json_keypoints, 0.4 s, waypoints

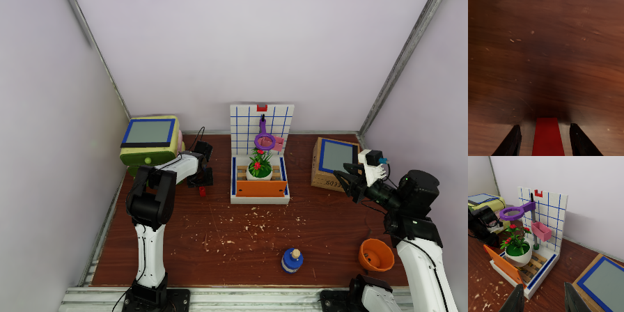R 299 -252 306, 79 57 -21, 59 -81 0, 38. L 437 208 21, 26 5 -96, 14 -99 -1, 49. Camera -117 54 883, 63 2 -78, 1 -100 -1
{"right": {"points": [203.8, -321.0, 331.5, 281.9, -228.7, 306.4, 315.9, -275.8, 306.3]}, "left": {"points": [405.3, 202.6, 136.6, 441.4, 173.8, 20.6, 431.9, 242.2, 21.3]}}

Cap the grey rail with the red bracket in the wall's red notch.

{"right": {"points": [203.9, -321.1, 331.5, 282.0, -228.9, 306.5, 315.8, -275.6, 306.5]}, "left": {"points": [405.3, 202.3, 136.4, 440.7, 174.5, 20.3, 431.6, 240.0, 20.7]}}
